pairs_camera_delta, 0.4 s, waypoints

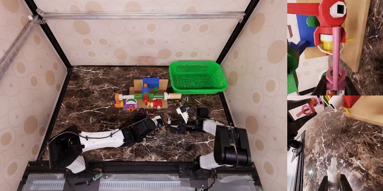R 158 171 881, -93 1 37, 36 -22 91, 15. L -9 94 852, 11 -55 83, 2 84 55, 25. Camera 912, 0 -53 -85

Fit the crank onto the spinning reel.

R: position x=+0 y=-1 z=+0 rotation rx=+0.5 ry=+0.2 rz=+0.2 grip=-15 | L: position x=+7 y=-23 z=+7 rotation rx=+2.2 ry=+1.5 rz=+1.1 grip=-25
